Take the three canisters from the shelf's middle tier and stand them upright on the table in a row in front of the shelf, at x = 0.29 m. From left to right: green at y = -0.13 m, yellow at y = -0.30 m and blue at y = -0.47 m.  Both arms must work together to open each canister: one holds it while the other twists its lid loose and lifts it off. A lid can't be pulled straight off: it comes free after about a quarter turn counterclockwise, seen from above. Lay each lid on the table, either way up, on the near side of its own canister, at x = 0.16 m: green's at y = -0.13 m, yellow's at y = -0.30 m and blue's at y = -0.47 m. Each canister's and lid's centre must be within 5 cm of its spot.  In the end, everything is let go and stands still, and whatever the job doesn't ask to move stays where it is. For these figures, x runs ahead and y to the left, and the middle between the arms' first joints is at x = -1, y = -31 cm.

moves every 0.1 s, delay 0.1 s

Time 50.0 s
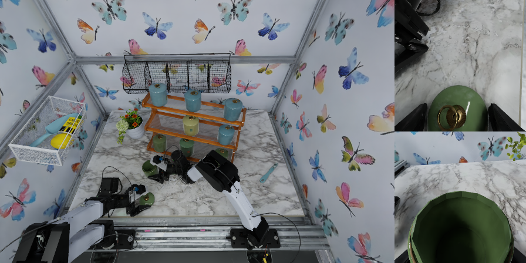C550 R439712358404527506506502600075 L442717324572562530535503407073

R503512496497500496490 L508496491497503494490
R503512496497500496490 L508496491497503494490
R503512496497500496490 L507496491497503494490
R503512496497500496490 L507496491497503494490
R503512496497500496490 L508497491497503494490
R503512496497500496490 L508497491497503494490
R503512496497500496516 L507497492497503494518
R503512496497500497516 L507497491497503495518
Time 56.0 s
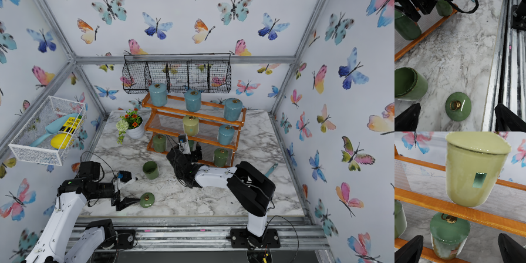C550 R489681379505529596599485499089 L438683322576559527533500406089

R503470510508504511500
R502470510508503511500
R502470510508503511500
R500500500500500500500
hold
R501498501
R500488503503501504500
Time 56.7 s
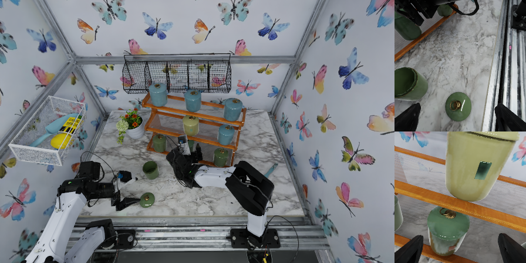C550 R490684378507532595598480499089 L438683322576559527533500406089

R499482504505501507500
R499481504505501508500
R498480505506501508500
R498480505506501508500
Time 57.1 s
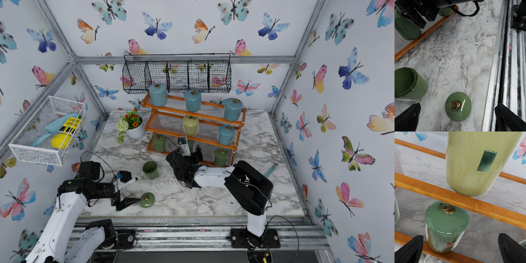C550 R490686378508533594598478500089 L438683322576559527533500406089

R498479505506501508500
R498480505506501508500
R496469507509501512500
R494449510514501519500
R494439511517501523500
R495441511516501522500
R497446509514501519500
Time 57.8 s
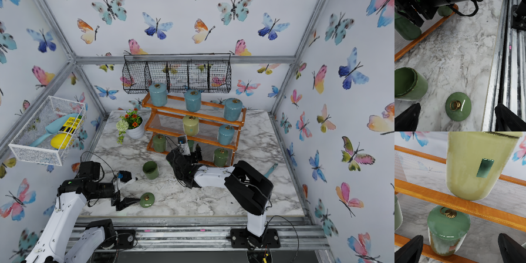C550 R489683379506530595599484499089 L438683322576559527533500406089

R498451508512501517500
R499453507511501515500
R500454507511501515500
R500455507511501514500
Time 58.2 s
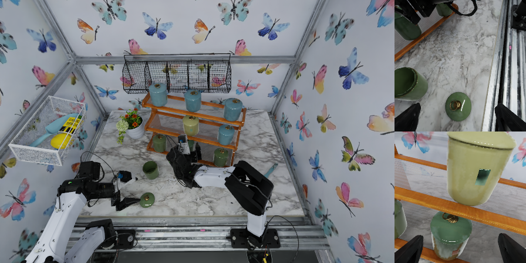C550 R489682379506529596599486499089 L438683322576559527533500406089

R500455507511501514500
R500455506510501514500
R500456506510501514500
R501456506510501514500
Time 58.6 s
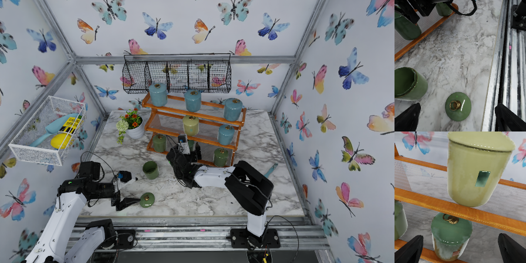C550 R488682379505528596599486499089 L438683322576559527533500406089

R501456506510501514500
R501456506510501514500
R501456506510501514500
R501456506510501514500
R500460505509501513500
R499470505507501510500
R498483505505501507500
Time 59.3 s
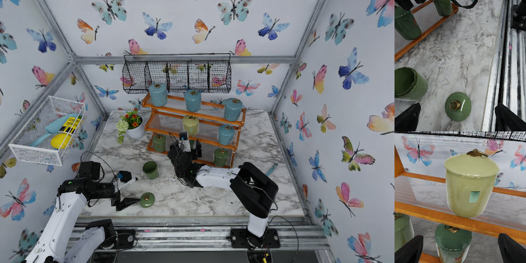C550 R488674379503523597600494498089 L438683322576559527533500406089

R499492504503501504500
R500494504502501503500
R500494504502501503500
R500495504502501503500
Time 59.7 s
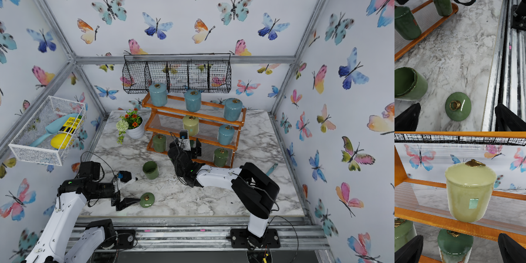C550 R488672380503522598600496498089 L438683322576559527533500406089

R500495504502501503500
R500495504502501503500
R500495504502501503500
R500494504502501503500
R500495503502501502500
R500497503
R500498502
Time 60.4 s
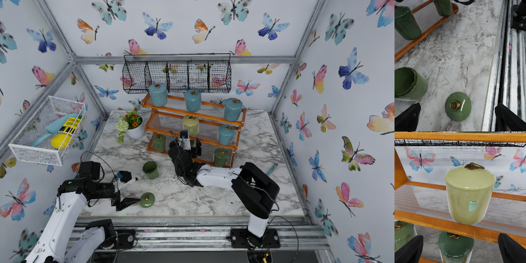C550 R488671380503521598600497498089 L438683322576559527533500406089

hold
hold
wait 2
R502501509500502500500
R505503517500504500500
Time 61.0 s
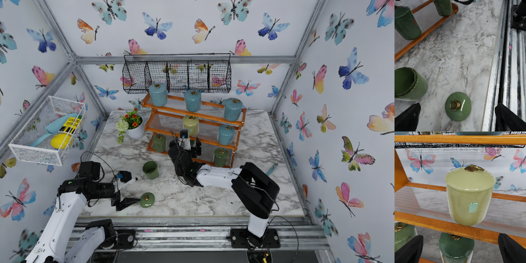C550 R488670380503520598600498497089 L438683322576559527533500406089

R507507526500506500500
R507514530499507498500
R505516530498506497500
R504514526498505498500
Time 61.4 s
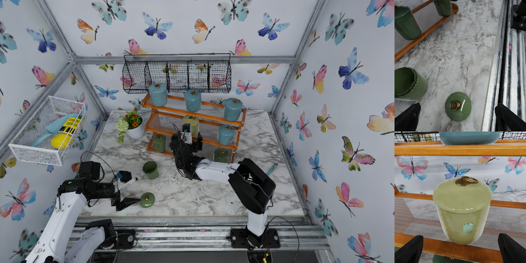C550 R490669389509519598600501490089 L438683322576559527533500406089

R503510519498504498500
R502511515497503498500
R501514512497502497500
R501516511496502496500
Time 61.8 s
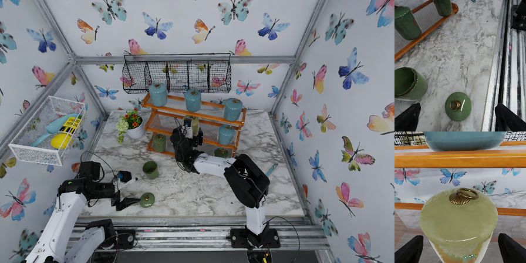C550 R492668396514517597599502486089 L438683322576559527533500406089

R502518510496502496500
R501517509496502496500
R501516508496502497500
R501516508496502496500
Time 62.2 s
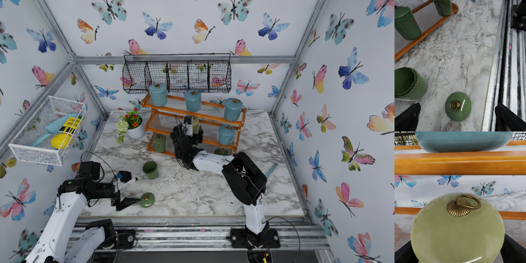C550 R492669399516518597599502483089 L438683322576559527533500406089

R502516508496502496500
R502517506496501496500
R501517503496501497500
R500517501496501497500
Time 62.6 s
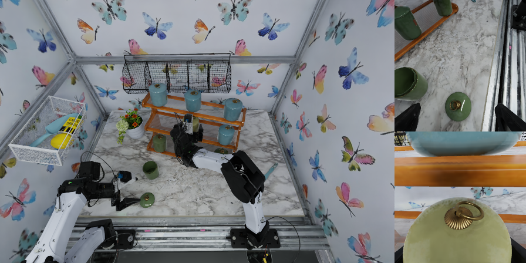C550 R493669401518518597598502482089 L438683322576559527533500406089

R499516500496500497500
R499516500496500497500
R499516500497500497500
R499516500497500497500
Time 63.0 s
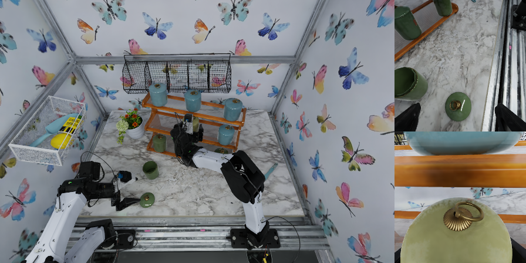C550 R493669401518518597598501482089 L438683322576559527533500406089

R499516500497500497500
R499516500497500497500
R499516500497500497500
R499514500497500497500
R500511499498500498500
R500510499498500498500
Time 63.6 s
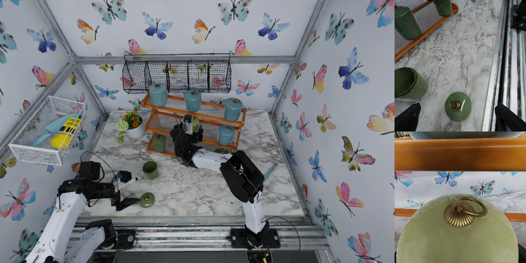C550 R493670402518519597598500482089 L438683322576559527533500406089

R500510499498500498500
R500510499498500498500
R500510499498500498500
R500510499498500498500
R500510499
R500509499
R500507499
R501504499
R501503499
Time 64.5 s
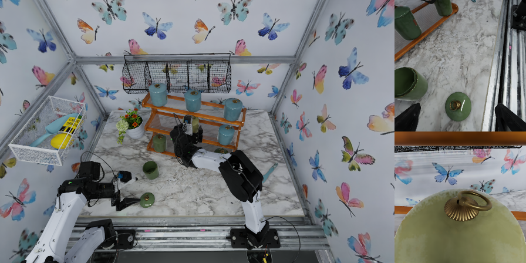C550 R493672402518519596598499482089 L438683322576559527533500406089

R501503498
R500503498
R500503498
R501503499
R501503499
R501503498
R501503498
R501503499
R501503498
R501503498499500499460
R501503498499500499460
R501503498499500499460
